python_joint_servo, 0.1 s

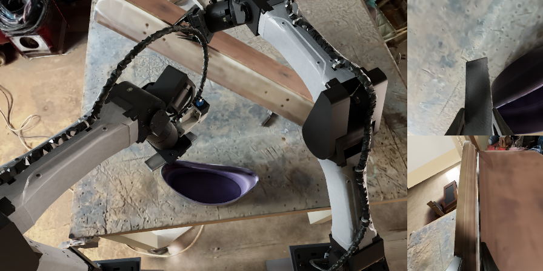R joints 21 134 131 -38 -51 -13, 500 52 239, 17 90 -41, 89 -31 -32, 18. L joints -38 95 73 -58 0 14, 268 75 109, 15 -11 -98, -78 -62 -5, 32. Camera 5 7 705, 43 0 -90, -7 -100 -3
right.servo_j([0.361, 2.332, 2.284, -0.662, -0.892, -0.228])
right.gripper.move(0.018)
left.servo_j([-0.658, 1.654, 1.282, -1.014, -0.004, 0.249])
left.gripper.move(0.032)

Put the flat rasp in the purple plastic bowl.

right.servo_j([0.360, 2.294, 2.264, -0.555, -0.886, -0.221])
right.gripper.move(0.000)
left.servo_j([-0.716, 1.602, 1.316, -1.056, 0.067, 0.445])
left.gripper.move(0.000)
